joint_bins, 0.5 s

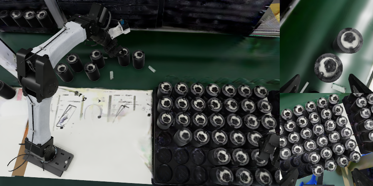R joints -13 75 97 -83 -6 -12, 272 -371 306, 49 0 -87, 1 -100 0, 95. L joints -2 129 116 -50 20 34, 541 251 114, 41 -36 -84, -65 -76 1, 84. Camera 70 -52 801, 38 16 -91, 38 -92 0

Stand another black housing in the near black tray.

128 128 128 128 128 128 255 125 133 105 161 131 123 226
